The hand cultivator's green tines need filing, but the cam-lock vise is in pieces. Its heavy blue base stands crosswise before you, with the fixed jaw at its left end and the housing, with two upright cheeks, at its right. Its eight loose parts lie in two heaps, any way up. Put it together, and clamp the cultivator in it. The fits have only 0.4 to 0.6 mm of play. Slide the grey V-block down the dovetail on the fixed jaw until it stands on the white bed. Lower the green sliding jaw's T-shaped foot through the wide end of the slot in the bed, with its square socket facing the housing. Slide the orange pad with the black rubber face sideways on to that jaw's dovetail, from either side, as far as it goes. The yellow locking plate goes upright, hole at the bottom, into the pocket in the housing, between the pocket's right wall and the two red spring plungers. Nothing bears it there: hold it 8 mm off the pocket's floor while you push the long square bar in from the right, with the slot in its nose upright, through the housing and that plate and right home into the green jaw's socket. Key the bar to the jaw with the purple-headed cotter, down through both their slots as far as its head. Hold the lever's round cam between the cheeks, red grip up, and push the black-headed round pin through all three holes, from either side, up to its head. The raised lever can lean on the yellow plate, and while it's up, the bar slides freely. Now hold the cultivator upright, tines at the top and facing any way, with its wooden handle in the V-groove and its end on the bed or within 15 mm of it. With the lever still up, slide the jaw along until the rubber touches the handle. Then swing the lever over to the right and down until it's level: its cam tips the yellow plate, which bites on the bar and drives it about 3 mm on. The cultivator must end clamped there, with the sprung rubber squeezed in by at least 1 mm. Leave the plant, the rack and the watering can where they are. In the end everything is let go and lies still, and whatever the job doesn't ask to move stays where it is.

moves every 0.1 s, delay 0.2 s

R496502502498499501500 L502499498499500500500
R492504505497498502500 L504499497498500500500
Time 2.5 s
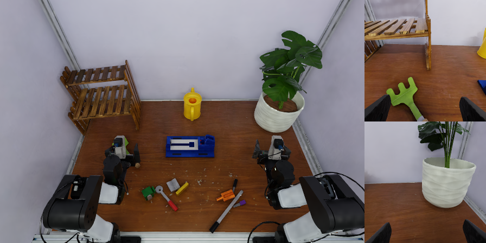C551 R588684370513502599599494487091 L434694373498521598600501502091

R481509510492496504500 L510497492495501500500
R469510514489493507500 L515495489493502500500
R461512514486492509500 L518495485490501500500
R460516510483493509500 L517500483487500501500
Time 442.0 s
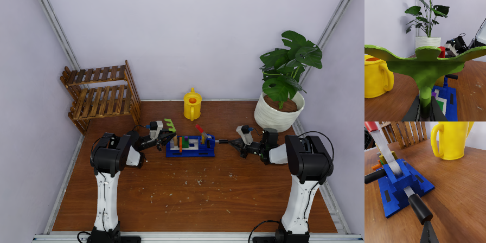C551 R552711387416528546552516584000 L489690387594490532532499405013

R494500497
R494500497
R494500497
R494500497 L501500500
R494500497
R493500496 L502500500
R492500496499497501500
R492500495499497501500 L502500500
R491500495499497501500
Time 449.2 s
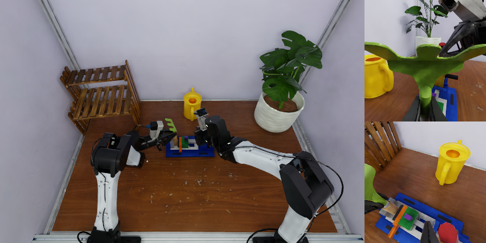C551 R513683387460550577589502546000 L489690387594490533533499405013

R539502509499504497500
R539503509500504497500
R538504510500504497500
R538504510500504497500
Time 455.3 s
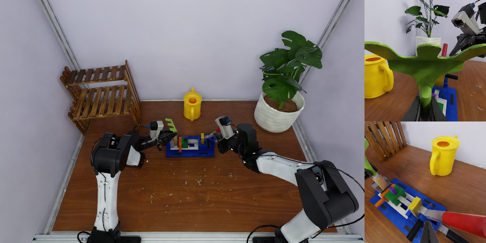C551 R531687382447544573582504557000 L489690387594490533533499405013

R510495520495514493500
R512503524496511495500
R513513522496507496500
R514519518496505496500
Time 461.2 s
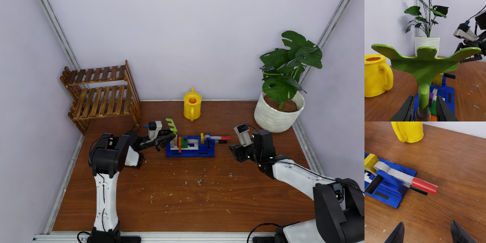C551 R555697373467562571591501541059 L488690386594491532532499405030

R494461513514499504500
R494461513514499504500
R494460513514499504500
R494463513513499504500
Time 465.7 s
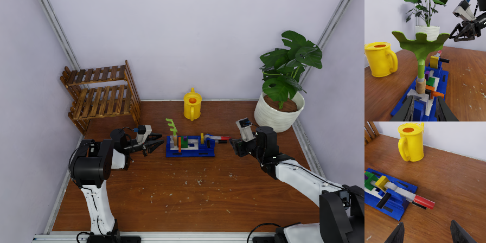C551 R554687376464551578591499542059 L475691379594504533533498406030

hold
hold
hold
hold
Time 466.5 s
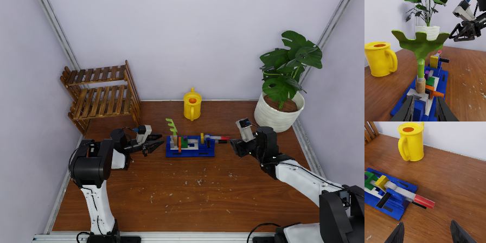C551 R554687376464551578591499542059 L475691379594504533533498406030

hold
hold
hold
hold
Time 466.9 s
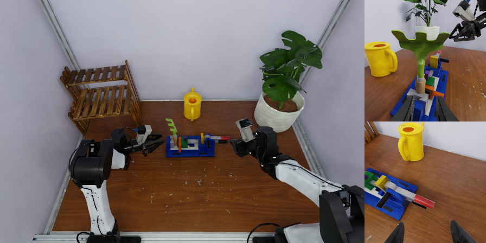C551 R554687376464551578591499542059 L475691379594504533533498406030

done
